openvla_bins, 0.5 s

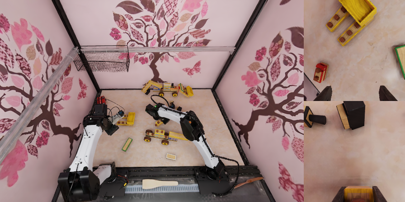R 129 128 979, 52 15 84, 59 65 -48, 31. L -253 161 796, 5 26 96, 68 69 -22, 59. Camera 887, 0 -63 -77

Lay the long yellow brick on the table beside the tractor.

128 133 134 127 129 127 47 125 129 128 125 126 126 163
